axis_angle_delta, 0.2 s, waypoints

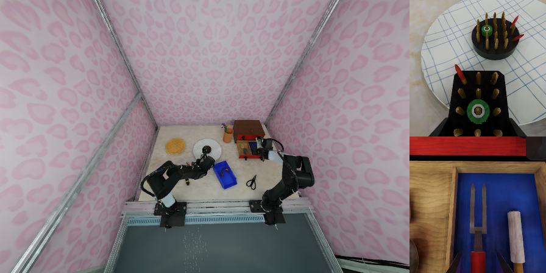R 404 -347 57, 65 -1 -76, -2 -100 0, 30. L 313 91 62, 77 -2 -63, -7 -100 -5, 48. Camera -134 87 887, 64 -1 -77, -2 -100 -1

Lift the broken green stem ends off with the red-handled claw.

right position: -0.3 0.1 -0.4; rotation: -0.15 0.91 -0.39 0.8; gripper: 2.9
left position: 0.0 0.0 0.0; rotation: 0.27 -0.56 0.79 0.1; gripper: 3.6
